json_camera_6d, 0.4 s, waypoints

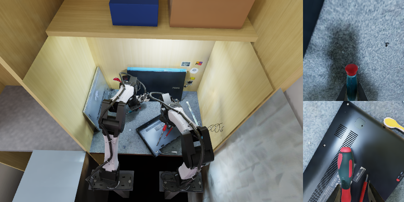R 109 118 1011, 13 30 94, 91 33 -23, 38. L -105 51 1097, 9 51 85, 48 73 -49, 14. Camera 973, 2 -56 -83
{"right": {"position": [0.109, 0.118, 1.011], "rotation": [0.386, -0.892, 0.235, 0.914, 0.334, -0.231], "gripper": 0.038}, "left": {"position": [-0.105, 0.051, 1.097], "rotation": [0.874, -0.451, 0.181, 0.478, 0.730, -0.489], "gripper": 0.014}}

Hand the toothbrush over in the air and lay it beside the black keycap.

{"right": {"position": [0.135, 0.103, 1.011], "rotation": [0.169, -0.926, 0.337, 0.985, 0.149, -0.085], "gripper": 0.039}, "left": {"position": [-0.062, 0.045, 1.031], "rotation": [0.764, -0.607, 0.218, 0.639, 0.668, -0.382], "gripper": 0.000}}
